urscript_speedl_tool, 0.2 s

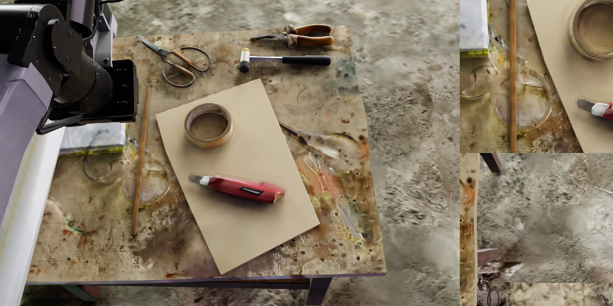R 297 406 283, 3 88 48, 100 -1 -3, 92. L -190 479 365, 2 92 40, 100 -3 1, 40. Camera 720, -7 86 51, 100 8 0

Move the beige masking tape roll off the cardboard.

speedl(in_tool([0.000, 0.000, 0.000, 0.00, 0.00, 0.00]), a=5) # right
rq_move(0) # right
speedl(in_tool([0.008, 0.059, 0.085, -0.02, -0.12, 0.03]), a=5) # left
rq_move(143) # left
